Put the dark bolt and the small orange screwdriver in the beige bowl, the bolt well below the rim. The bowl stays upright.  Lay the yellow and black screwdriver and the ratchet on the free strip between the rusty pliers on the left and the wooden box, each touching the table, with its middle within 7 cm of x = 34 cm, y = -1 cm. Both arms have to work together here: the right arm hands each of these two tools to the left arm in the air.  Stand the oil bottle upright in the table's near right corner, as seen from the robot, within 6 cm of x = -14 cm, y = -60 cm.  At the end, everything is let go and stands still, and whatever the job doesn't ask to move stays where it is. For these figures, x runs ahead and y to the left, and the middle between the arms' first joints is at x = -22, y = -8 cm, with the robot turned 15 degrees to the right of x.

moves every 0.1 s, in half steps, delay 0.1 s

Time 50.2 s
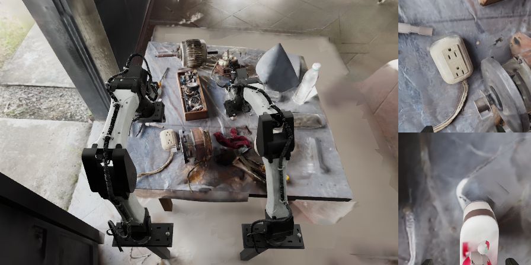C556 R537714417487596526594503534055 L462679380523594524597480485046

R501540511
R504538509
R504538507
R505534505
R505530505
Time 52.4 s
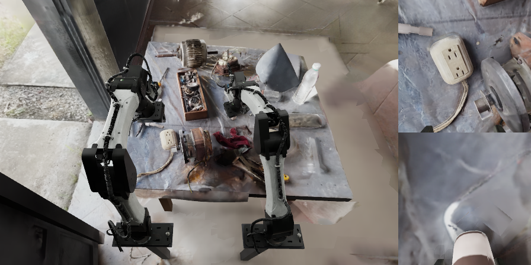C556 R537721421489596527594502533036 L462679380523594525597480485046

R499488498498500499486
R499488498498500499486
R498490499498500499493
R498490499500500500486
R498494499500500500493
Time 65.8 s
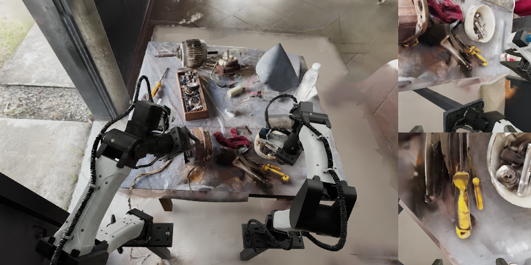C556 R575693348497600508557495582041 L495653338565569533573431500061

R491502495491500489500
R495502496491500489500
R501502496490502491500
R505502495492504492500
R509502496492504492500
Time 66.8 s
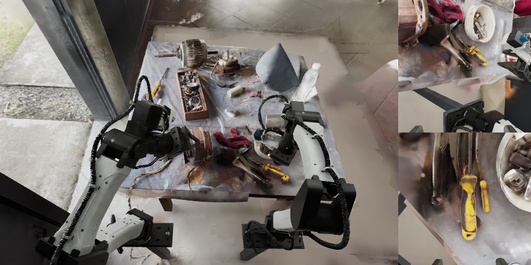C556 R572693347500600504556496583041 L495653338565569533573431500061

R504498501
hold
hold
hold
hold
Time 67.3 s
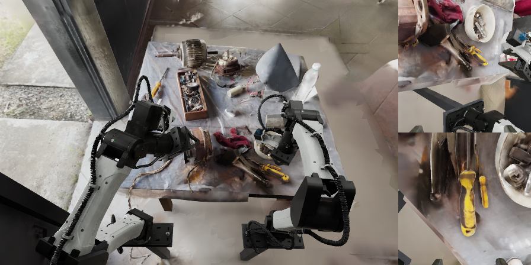C556 R573693347502600503557497582041 L495653338565569533573431500061

hold
R497526503499498504500
R494550507496496505500
R494578509494496507500
R494598509494496507500
R492582512498496506500
R493572517505496505500
R493562519509496505500
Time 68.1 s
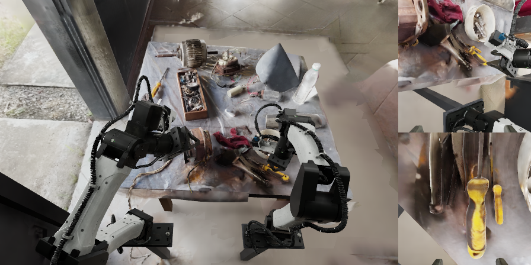C556 R573706347502600495557503582041 L495653338565569533573431500061

R492562512507496504500
R493554511507496506500
R493546511507496506500
R494540509507496506500
R492538506505496505500
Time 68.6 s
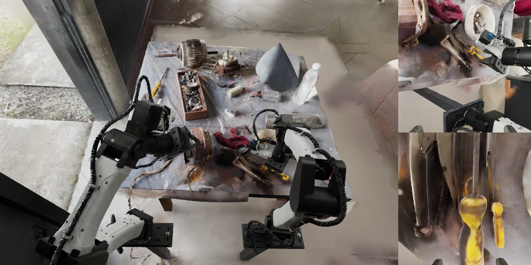C556 R573715348502600497557502582041 L495653338565569533573431500061

R493536502505496505500
R493534502503496505500
R492532500503496505500
R492532500503496505500
R492528498503496505500
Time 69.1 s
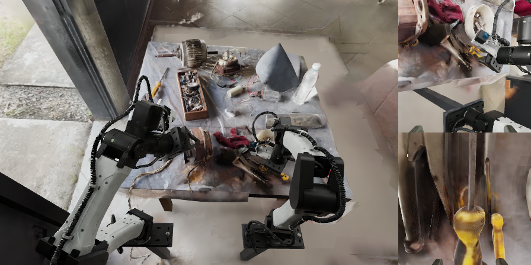C556 R573719349502600498557501582041 L495653338565569533573431500061

R492522498503496505500
R492518500503496505500
R492516498500496506500
R491516495500496506500
R491516495500496506500
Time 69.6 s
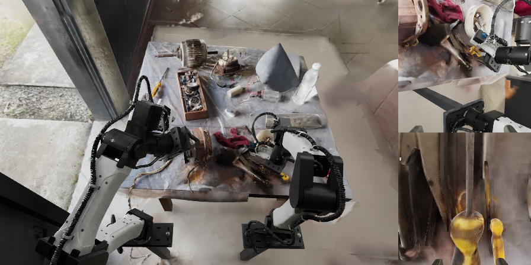C556 R573720349502600499556500583041 L495653338565569533573431500061

R493512496501496504500
R494506498
R496502501
hold
hold
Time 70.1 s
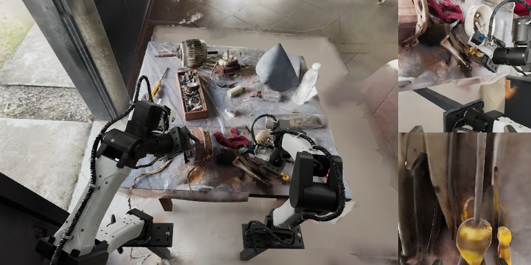C556 R572722349500600499555501584041 L495653338565569533573431500061

hold
hold
R502504501500502500492
R502510501500502500492
R501510502500500500495
R502508501500502500467
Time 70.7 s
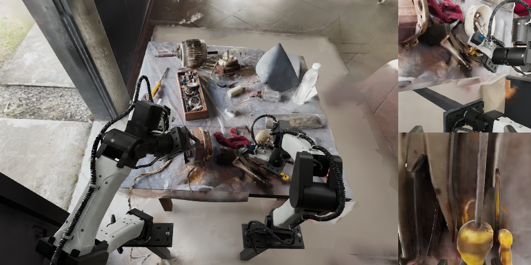C556 R572723348500600499555501584033 L495653338565569533573431500061

R503504503500502500467
R502504501498502499476
R502504501498502499476
R502504501498502499476
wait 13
R502476501
R502450501
R502406501499504504490
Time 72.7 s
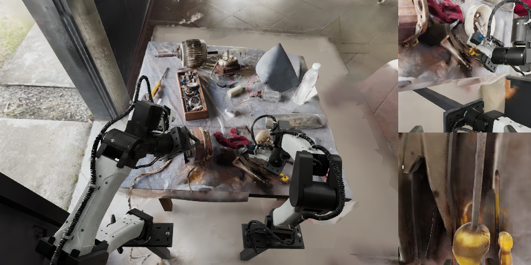C556 R572722349500600499555501584025 L495653338565569533573431500061

R500368500500508506490
R497352495500520515490
R495350482498532522490
R476370473492542531490
R454386471488544536490
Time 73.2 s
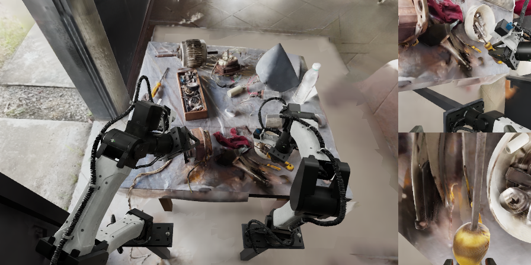C556 R572702354493600502562503579025 L495653338565569533573431500061

R426404474486544538490
R410414480485546539490
R403428484483546539490
R397438491481544538490
R417450492483538531490
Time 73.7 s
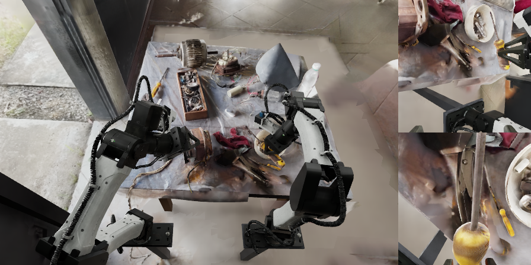C556 R560687354473596501577521561025 L495653338565569533573431500061

R418454496483536531490
R413452499483536531490
R418454503486532527490
R414452503486534529490
R413450507483536531490
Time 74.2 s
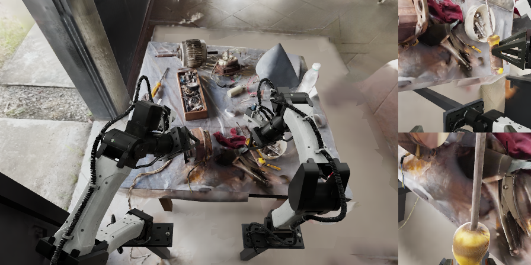C556 R544682354457590498582540542025 L495653338565569533573431500061

R420452511486532527490
R414450518488532530490
R411448521488534530490
R418448521490530530490
R417448523490530530490
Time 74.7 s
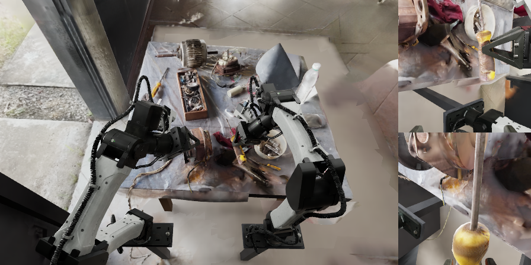C556 R530678355446584496581553524025 L495653338565569533573431500061

R425448523490528528490
R428450522491524526490
R436450522494520523490
R455456519499516520490
R462458517500514516490
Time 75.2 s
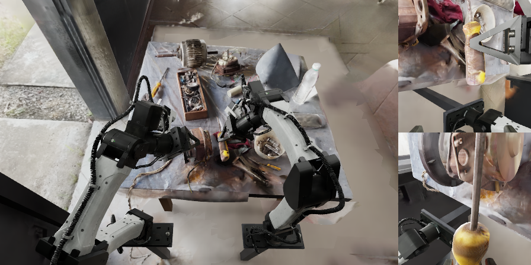C556 R518675357436577496577564506025 L495653338565569533573431500061

R465460515502512517490
R463460513502508515490
R465460513502508515490
R468462512502506515490
R470460512504506516490
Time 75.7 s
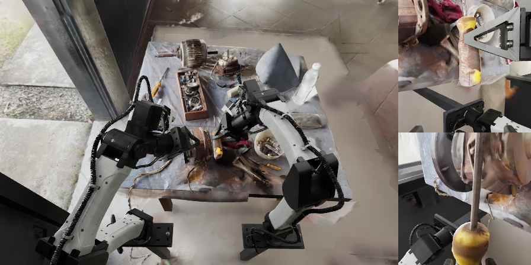C556 R514674358433574497574567498025 L495653338565569533573431500061

R470460512504506516490
R472460513506504514490
R478462511507502512490
R483464510508502510490
R485466510510500509490
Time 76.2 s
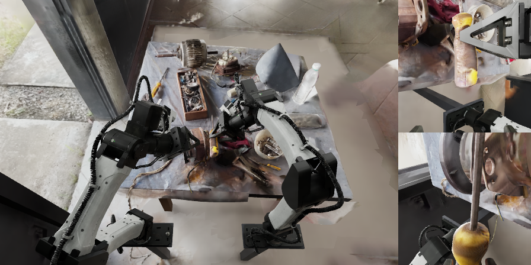C556 R511673358431573497573568494025 L495653338565569533573431500061

R485466510510500509490
R485466508510500509490
R490470508508500508490
R493480504507500506490
R498486499
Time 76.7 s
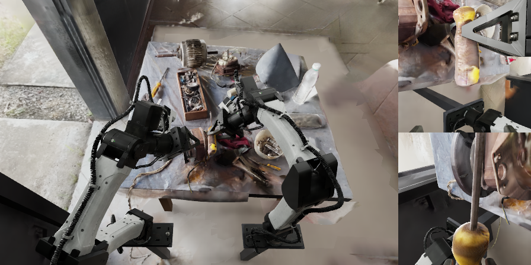C556 R510670360429570499570571496025 L495653338565569533573431500061

R501490498
R501492498
R501492498
R501492498
R501494498
R501494498
R501496498
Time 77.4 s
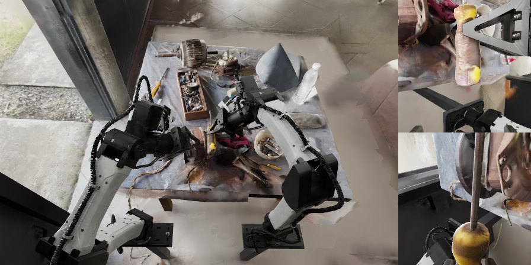C556 R509669360428570500570572497025 L495653338565569533573431500061

hold
hold
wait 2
L514514508
L527526516
L544544529
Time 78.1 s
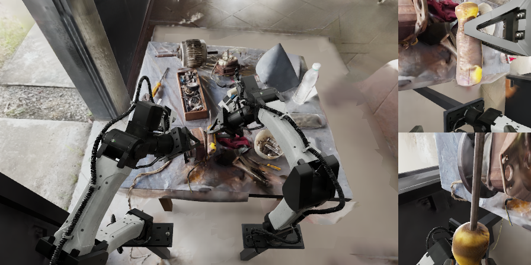C556 R509669360428570500570572498025 L496654337565569531573432500061

L551546547502492499500
L540530550507488498500
L537518554509486496500
L534512551512486495500
L534514549511488497500
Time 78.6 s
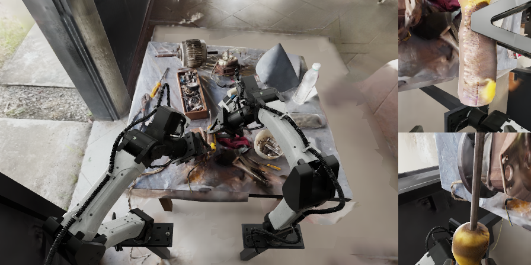C556 R509669360428570500570572498025 L505665340565571527574433501061

L529516545509488496500
L520506541509488496500
L517502536509488496500
L516500533509490496500
L516504531509490498500
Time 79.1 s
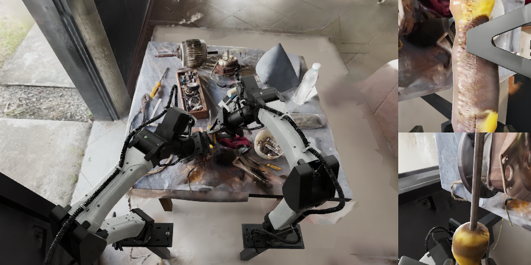C556 R509669360428570500570572498025 L509668343565571528574433501061

L514508531507490498500
L514508531507490498500
L514506531507490498500
L513502528507490498500
L510498525507490498500
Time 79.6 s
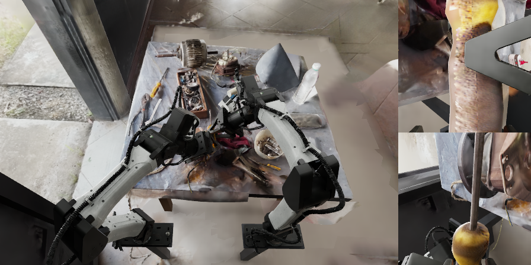C556 R509669360428570500570572498025 L511671344564571528574433501061

L504496524507490498500
L502496521507492498500
L502496521507492498500
L502498521507492498500
L501498519507492498500
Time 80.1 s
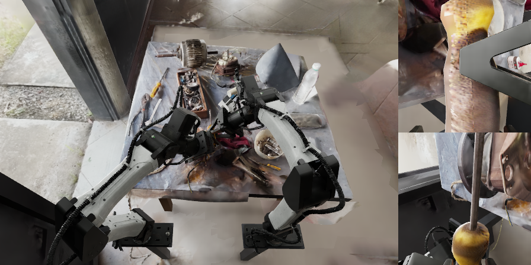C556 R509669360428570500570572498025 L512671345564571530574432501061

L501498513504494499500
L500498508
L501496502
L500498500
hold
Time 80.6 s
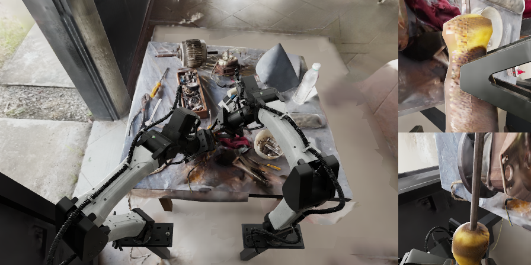C556 R509669360428570500570572498025 L512671348564570533573432502061

hold
L501498498500502500460
L501498498500502500460
L501498498500502500460
L497502497498500501464
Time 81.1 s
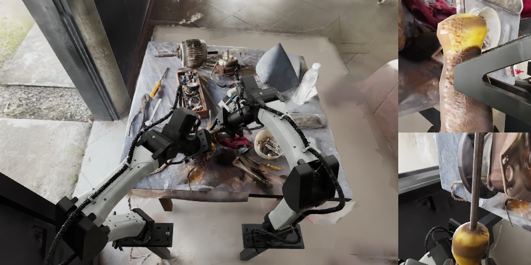C556 R509669360428570500570572498025 L513670348564569533573431501037

L497502497498500501464
L497502497498500501464
L497502497
L497502497
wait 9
R502500501498500499524
R502500501498500499524
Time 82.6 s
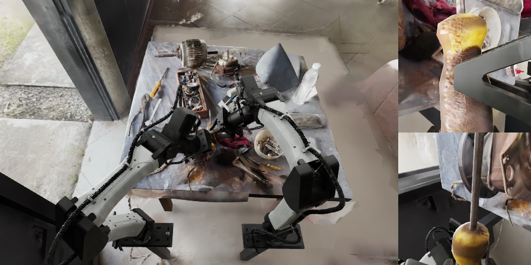C556 R509669360428570500569572497027 L512670347564569533573432502037

R501500498500500500520
L504492507505500497490
L508486510508500494490
L508486510508500494490
R515488500 L504490509508500494490
R529474500 L499494510507500496490
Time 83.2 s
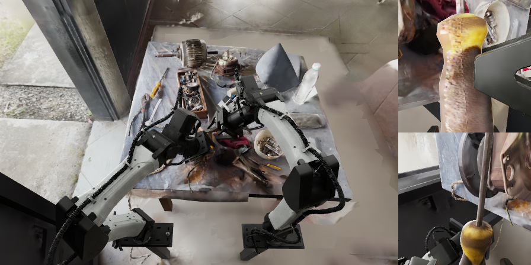C556 R509669360428570500570572497047 L511672346562572531575434504037

R549454501 L495498509507500496490
R564438507 L494502509507502496490
R555448505 L492504508507502496490
R553484512501488490500 L486504513506502500490
R551518520501484480500 L481502516506502502490
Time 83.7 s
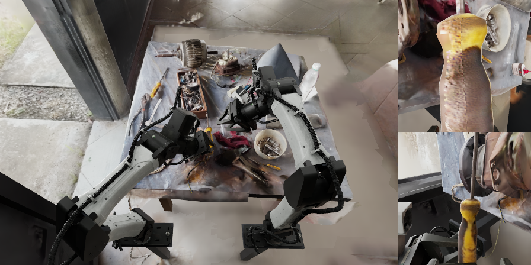C556 R520659362429570505571571499047 L510673347561572532575434504037

R555540536505482472496 L467498537506500508490
R561554544509484467500 L457498552504500516490
R552548537510486470500 L461498552502500517490
R548546538510486470500 L457498551499502520490
R547544540510486472500 L451504549497502526490
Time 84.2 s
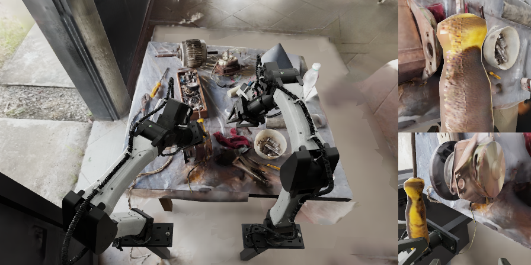C556 R528665368439579503579561508044 L504673357555575536579439506037

R549546547512486470500 L441506558496500530490
R540538536508490477500 L452510539498500524490
R541540538509490475494 L449518536497500526490
R542540545511490476494 L444522539496498530490
R547546554512488472500 L436522559495496532490
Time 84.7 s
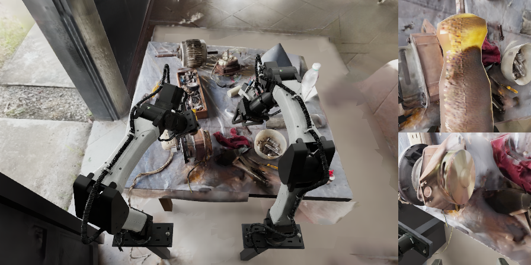C556 R534671373450587503586549516040 L496673368545581537586449507037

R539538546510492478500 L447520543496496528490
R542538551511490476500 L446528539495496528490
R543536553513490475500 L444532539494496529490
R550544559514488471500 L435536555495494534490
R543538549511490476500 L445532541496494528490
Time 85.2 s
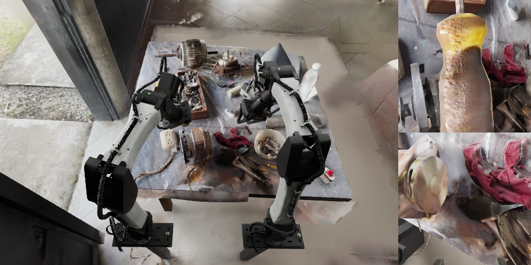C556 R541679379463593504590535524039 L487677381530588538593464511037

R544538551511490476493 L444536539496496528490
R547540554511490474493 L443536542496496530490
R552544562512488472500 L435542557495494534490
R542538551511490476500 L445536541495494528490
R544538551511490476500 L445540535495494528490
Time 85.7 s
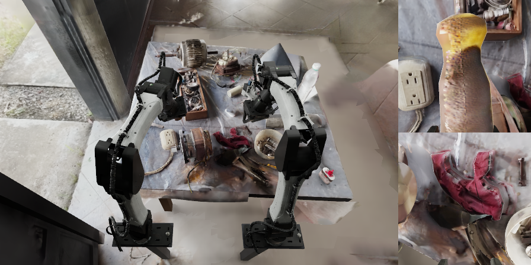C556 R547684385473596505592524530033 L479683391517591538596476514037

R545536549511490476500 L447536535496494528490
R545538549509490475500 L447536542496494528490
R543538549506492477500 L448536540497494526490
R536528543507494481500 L457526528499494520490
R531522539507496483495 L462518525499496518490
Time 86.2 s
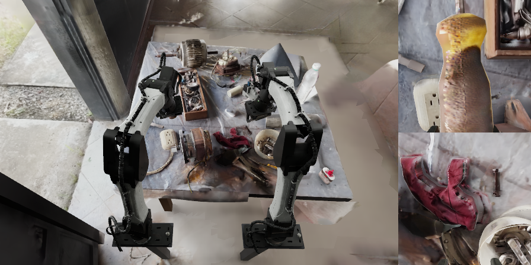C556 R552690390483598507592514536033 L473690397504593535598489517037

R530520535506496485495 L466512526502496517490
R528522535506496485500 L468514526502496515490
R526522532506496487500 L467516522500496515490
R525522530504498486500 L469516523501496513490
R525522530503498488500 L473512524501496513490
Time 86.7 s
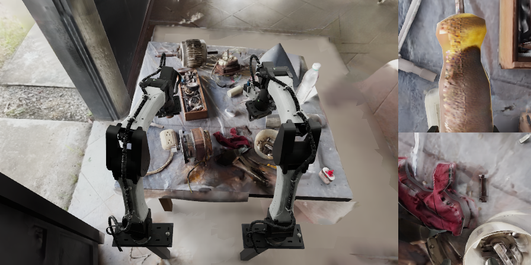C556 R554691393488599509592508539029 L469693400498594535598495518037

R525522530503498488500 L473512524501496513490
R523520529503498488500 L475510522501496511490
R522516527505500491500 L475510516501496511490
R518514524505500491500 L478506511502496509490
R517512521504500493500 L481504509502496507490
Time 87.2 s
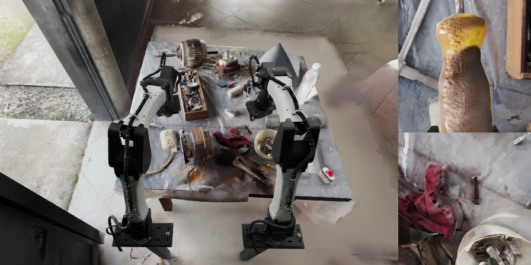C556 R556693394490599509591505541029 L468694403495594535598499518037

R516514519502500492500 L483504510502498507490
R514514518502500494500 L483506508500498506490
R512512516 L486506506500498506490
R509506513 L490506506
R506500508 L495502503
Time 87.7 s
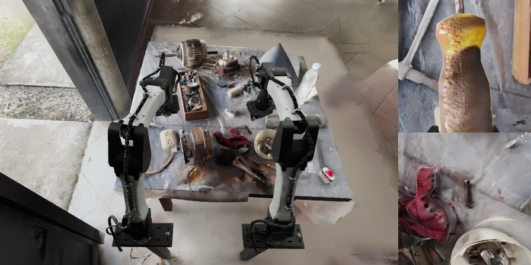C556 R557695396493599510591502541028 L466695403492593535598501519037

R501496504
hold
hold
hold
R496522501500498500500 L498514514
R491542502500496500500 L495530528
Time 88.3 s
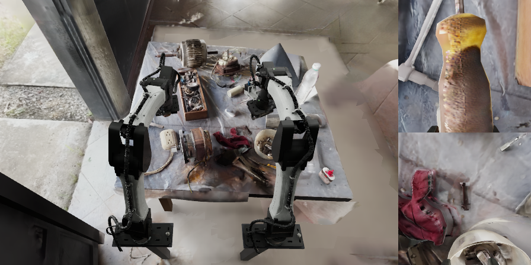C556 R558694397493599511591501541028 L465695404491593535598502519037

R487570503498492499500 L493554542
R485586502496492499500 L491572547
R486578506500492500500 L494564544
R485578510500494500500 L498558537
R485574508 L502548530505502497490
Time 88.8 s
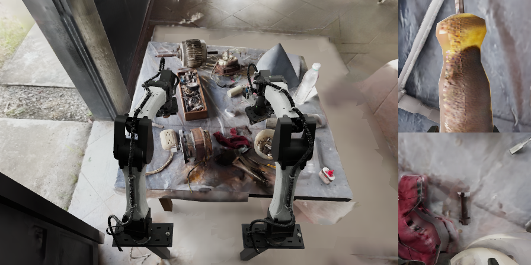C556 R558707398493599510590502543028 L462708411490594533598504520037

R483568508 L504544524505502495490
R485554502 L505540512
R485546500 L504548499
R486540498 L505552491495502496490
R487542494 L505552489492502498490
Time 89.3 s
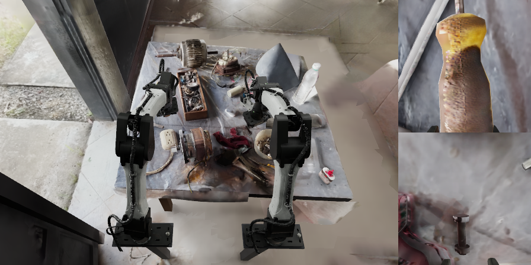C556 R557715400493599512590501543028 L462712416490592538598502520037

R488536491 L508544488492502498490
R489534489 L506540487493502496490
R489532489 L506538485495502496490
R489530487 L506538485495502496490
R488534484 L507540483492502498490
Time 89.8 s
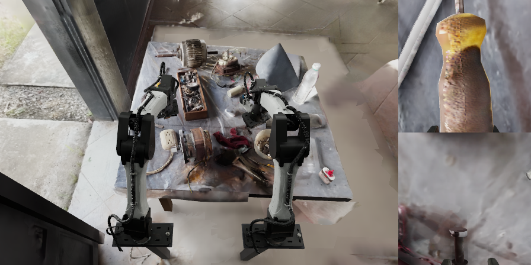C556 R557719402493599513590500543028 L462716416490592538598502520037

R488534484 L506540485493502496490
R488532484 L506538485493502496490
R487528486 L505536483492502498490
R488522484 L505532481492502498490
R488520484 L505528481492502498490
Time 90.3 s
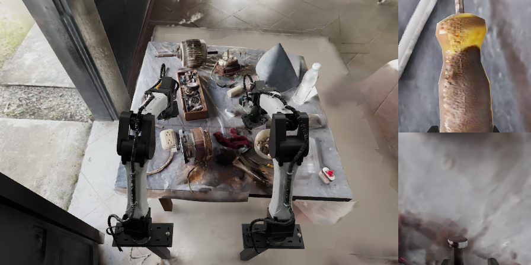C556 R557721402493599513590501544028 L462718417490592539598502520037

R490518483 L505528481492502498490
R490518483 L505526481492502498490
R492516485 L506522485493502496490
R494510490 L506514491
R497504495 L507508496
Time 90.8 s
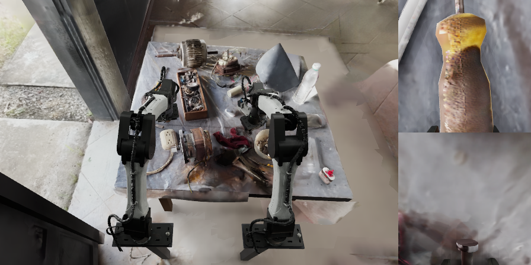C556 R555723400493599510589501545028 L462721415490593536598502520037

L505504495
L503502497
hold
hold
hold
